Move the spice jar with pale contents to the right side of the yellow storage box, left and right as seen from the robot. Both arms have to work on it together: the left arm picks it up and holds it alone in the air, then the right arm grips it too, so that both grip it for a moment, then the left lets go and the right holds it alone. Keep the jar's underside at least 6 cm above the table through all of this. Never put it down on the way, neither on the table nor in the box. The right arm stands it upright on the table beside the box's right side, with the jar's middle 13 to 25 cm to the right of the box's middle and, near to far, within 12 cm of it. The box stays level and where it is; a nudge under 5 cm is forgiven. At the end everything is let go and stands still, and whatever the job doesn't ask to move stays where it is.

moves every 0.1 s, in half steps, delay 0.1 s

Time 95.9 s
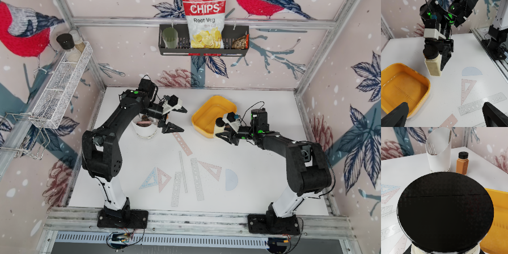C556 R528709382412535532535504593042 L492683377591540488485503401088

R583494551508538500490 L490510503494498504500
R585494555508540498490 L492506504
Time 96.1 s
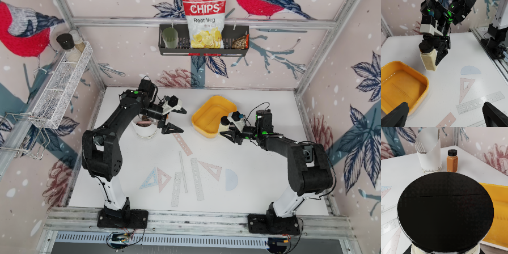C556 R533710385415535539543504590042 L491684377590541487486501401088

R583494553508540498490 L496500502
R585498555508540498490
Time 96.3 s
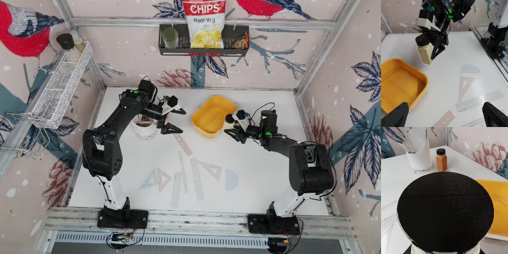C556 R539711388418534547551504586042 L490685378590542487486500401088

R587504555506542498490
R585508553504540496490
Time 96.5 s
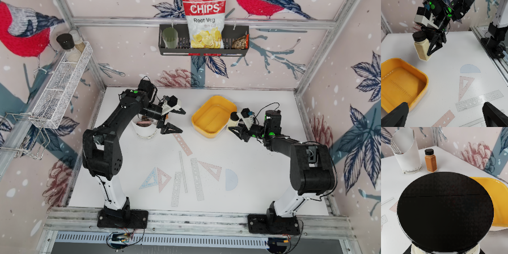C556 R545710392423534554558503581042 L490685378590542487486499401088

R587520553502542496490
R589530553500542496490
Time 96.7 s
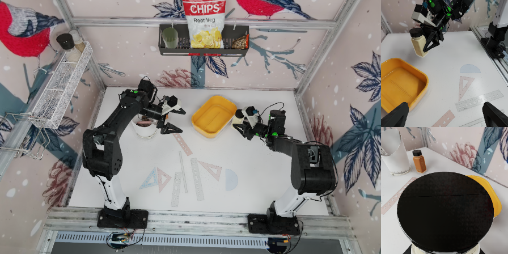C556 R550711395428534561565502576042 L490685378590542487486499401088

R585532551502542498490
R583544547502542496490
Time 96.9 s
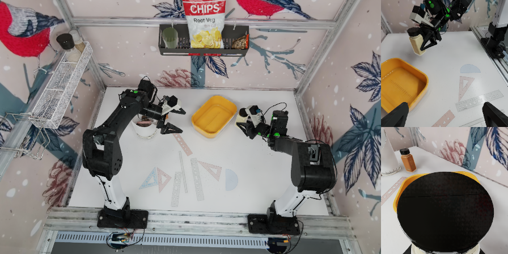C556 R556713398434535566571503570042 L490685378590542487486499401088

R579552545504542496490
R575552542504540496490
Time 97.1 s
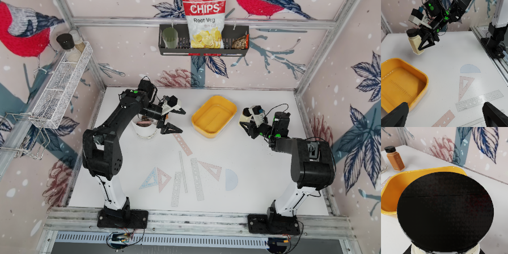C556 R561717401439536571577504564042 L490685378590542487486499401088

R566554536506532496490
R556544531508524496490
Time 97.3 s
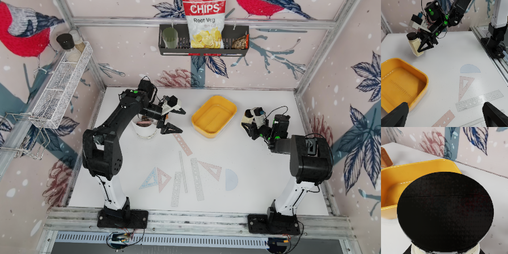C556 R564723403445537575581505558042 L490685378590542487486499401088

R548538527510518495490
R537524520510514495490
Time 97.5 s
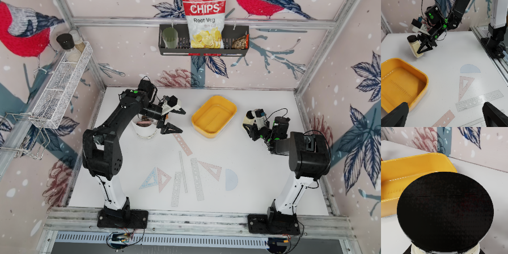C556 R567727404448538577584505555042 L490685378590542487486499401088

R531518516510510495490
R529514514510510495490
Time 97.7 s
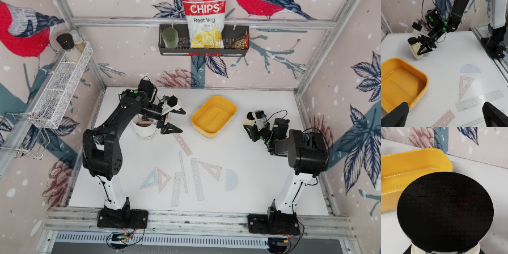C556 R568730405449537577584504553042 L490685378590542487486499401088

R527516512508508496490
R527516510508508498490
